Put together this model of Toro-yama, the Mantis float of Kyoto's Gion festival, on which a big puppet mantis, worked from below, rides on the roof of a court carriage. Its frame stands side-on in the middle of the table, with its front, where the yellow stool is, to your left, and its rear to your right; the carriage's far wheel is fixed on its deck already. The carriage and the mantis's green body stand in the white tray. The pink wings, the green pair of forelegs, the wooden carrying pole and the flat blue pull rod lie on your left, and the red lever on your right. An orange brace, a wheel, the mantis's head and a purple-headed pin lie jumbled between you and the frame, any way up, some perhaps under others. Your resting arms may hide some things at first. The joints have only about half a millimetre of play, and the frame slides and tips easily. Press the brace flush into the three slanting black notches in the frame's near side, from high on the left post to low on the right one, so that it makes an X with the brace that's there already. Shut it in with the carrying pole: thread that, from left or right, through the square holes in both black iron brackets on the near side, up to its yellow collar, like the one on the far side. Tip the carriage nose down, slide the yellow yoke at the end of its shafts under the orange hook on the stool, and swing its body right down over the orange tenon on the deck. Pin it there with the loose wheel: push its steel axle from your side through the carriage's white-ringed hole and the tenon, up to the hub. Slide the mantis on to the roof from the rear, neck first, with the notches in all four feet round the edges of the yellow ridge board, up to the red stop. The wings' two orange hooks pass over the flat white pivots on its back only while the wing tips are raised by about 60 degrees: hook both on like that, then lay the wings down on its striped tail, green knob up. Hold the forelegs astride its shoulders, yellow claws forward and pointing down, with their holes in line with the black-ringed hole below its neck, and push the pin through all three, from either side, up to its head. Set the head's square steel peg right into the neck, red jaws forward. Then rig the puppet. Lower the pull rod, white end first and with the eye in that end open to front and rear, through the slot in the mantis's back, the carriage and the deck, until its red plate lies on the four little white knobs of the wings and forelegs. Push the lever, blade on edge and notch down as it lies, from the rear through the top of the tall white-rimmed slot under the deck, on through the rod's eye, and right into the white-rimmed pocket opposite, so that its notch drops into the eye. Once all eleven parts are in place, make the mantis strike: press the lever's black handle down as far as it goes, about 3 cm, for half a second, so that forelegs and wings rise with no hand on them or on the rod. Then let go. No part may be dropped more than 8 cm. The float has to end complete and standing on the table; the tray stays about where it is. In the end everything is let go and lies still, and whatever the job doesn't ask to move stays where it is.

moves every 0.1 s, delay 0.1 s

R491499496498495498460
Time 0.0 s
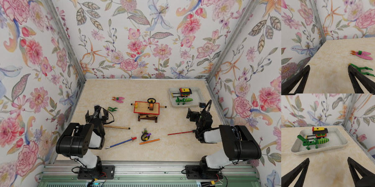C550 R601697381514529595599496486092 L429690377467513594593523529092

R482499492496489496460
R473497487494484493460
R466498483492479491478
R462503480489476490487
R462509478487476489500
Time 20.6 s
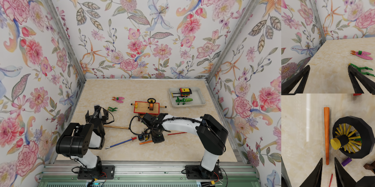C550 R525715335495600500476498597026 L429690377467513594593523529092

R503511498499501498500
R504511498498501497500
R504510498498501497500
R504509498498501497500
R503505499
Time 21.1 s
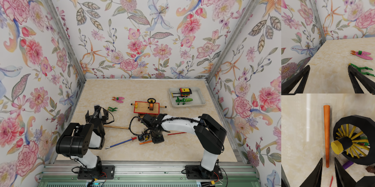C550 R526717335497600500476500597026 L429690377467513594593523529092

R502502499
hold
hold
R501500500500501500474
R501500500500501500474
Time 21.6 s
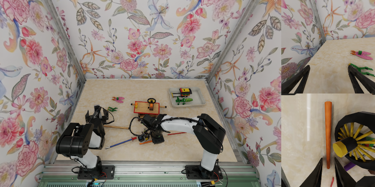C550 R526717334497600499476500597018 L429690377467513594593523529092

R500500500500501500490
R500500500500500500493
R501500500500500500493
R501500500500500500493
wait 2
R501488501
R502475502
R507473503500493500493
R510472505502486500493
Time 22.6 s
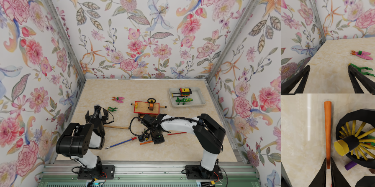C550 R527717334499600498476502597008 L429690377467513594593523529092

R513479506502480501493
R515487506502477501493
R514495505502479501493
R513500504502482500493
R505497505503487502493
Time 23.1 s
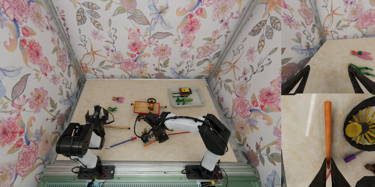C550 R532714334500600496458503591008 L429690377467513594593523529092

R499497507504491503493
R497497508504494503493
R497498507504496503493
R498499507504497502493
R499501506503497502493
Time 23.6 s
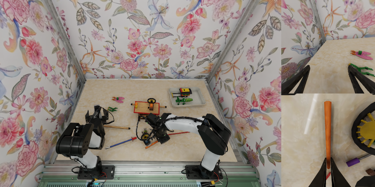C550 R533717334500600497451503587008 L429690377467513594593523529092

R499502506503498502493
R499500506503498501493
R499500506503498501493
R499499506503498501493
R499499506503498501493
R499499506503498501493
R499499506503498501493
R499499506503498501493
R499499506503498501493
R500500503501499500518 L499501499496504502460
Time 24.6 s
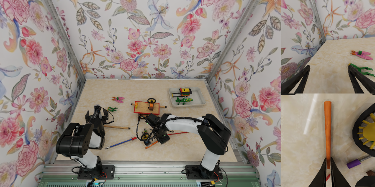C550 R532718334499600497451502587008 L429690377467513594593523529092

R500500500500500500518 L497503498493509504460
R500500500500500500515 L497504496489514506460
L500509496485519508481
L506516495481522509490
L509521496479524510500
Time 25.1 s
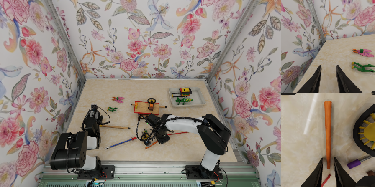C550 R533718334499600497451502587024 L424688375473517595593530521035

R500488501 L510521497478526509500
R500476502 L510518497479526509500
R495466500499500504500 L510516495479526509500
R490457499498499508500 L512517494479527508500
R481459494495499515500 L511517492479527508500
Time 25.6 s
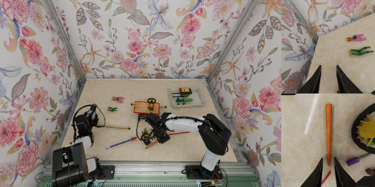C550 R532714334499600496451503587025 L422692374492536593590542491035

R476464490491499520500 L511517491480526507500
R474472487490498522500 L511516489481526507500
R473474488490497522500 L510516489481526507500
R478478492494497518500 L509517488480526507500
R485482496497498513500 L509517487480525506500
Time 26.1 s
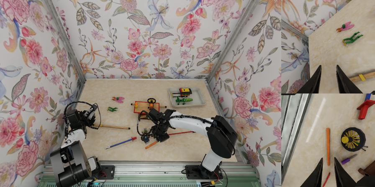C550 R525706330480597485451503587025 L421695372509555583579547460035

R490486500500498509500 L509516485480525506500
R494488501501498506500 L509515484480524505500
R495488502502498505500 L508515483480524505500
R496489502502498505500 L508514483480524505500
R497490502502499504500 L509514482480524504500
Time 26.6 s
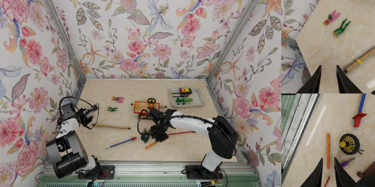C550 R523705329474595483450502587025 L420698370521573565559543432035

R497493502501499503500 L508514482480524505500
R498497501 L507513480480523505500
R499499501 L506513479479522506500
R499499501 L505513479479522506500
R499499502 L505513479478522506500
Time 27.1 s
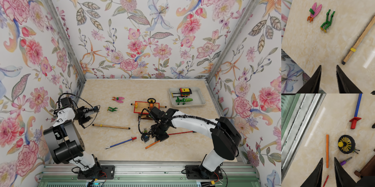C550 R522703329471594483449500586025 L418700368526586543535533412035

L505512478478522506500
L504511477478521506500
L504510476478521506500
L503510476477521506500
L504509477479518505500
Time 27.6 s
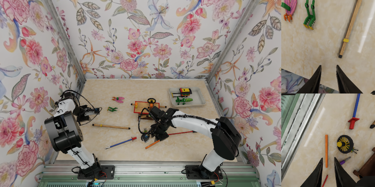C550 R522702330470594484449499586025 L416703366523595519509518402035

R501502499 L504507478482515503500
R501502499 L505505479486510501500
R501502499 L505503482489506499500
R501502499 L506502484491504498500
L507502487492503497500
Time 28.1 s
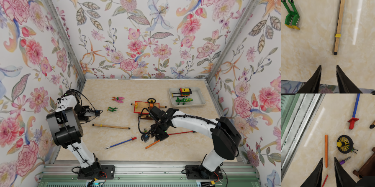C550 R522702330470594484449499586025 L415704363518598505496506400035

R501502499 L508501488493502497500
R501502499 L508501489493502497500
R501502499 L507501490494502497500
L505501492495501498500
L503500494497500498500
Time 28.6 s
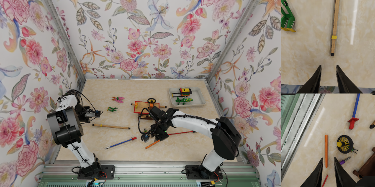C550 R522702330470594484449499586025 L416705361519598500493501400035

L502500497
hold
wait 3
R497512495 L502510499
R494521492 L504519497499499500500
R493527491500502500500 L506525495
